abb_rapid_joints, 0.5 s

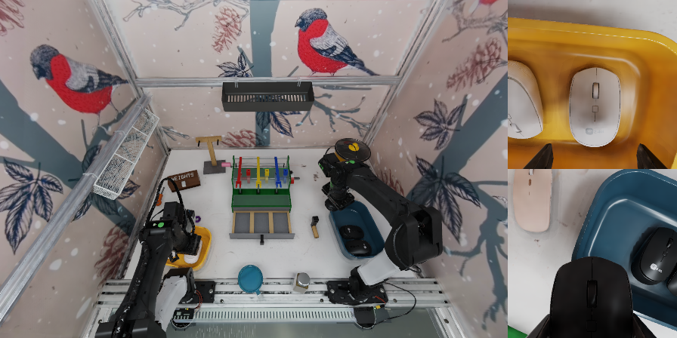R joints 16 89 75 -71 18 78, 290 -271 140, 16 -26 -95, -88 -47 -2, 59. L joints 4 47 37 -70 2 12, 133 308 82, 17 -2 -98, -13 -99 0, 68. Camera -150 55 848, 66 1 -75, 0 -100 -1
T_ROB_R: MoveAbsJ [16.3,89.1,75.5,-71.2,17.6,78.2], vmax, fine, tool0;
T_ROB_R: g_MoveTo 59.3;
T_ROB_L: MoveAbsJ [4.1,46.8,36.8,-69.7,2.0,11.7], vmax, fine, tool0;
T_ROB_L: g_MoveTo 68.0;

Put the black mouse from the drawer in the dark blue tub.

T_ROB_R: MoveAbsJ [-0.4,89.2,69.3,-63.6,17.7,77.9], vmax, fine, tool0;
T_ROB_R: g_MoveTo 53.6;
T_ROB_L: g_MoveTo 69.0;
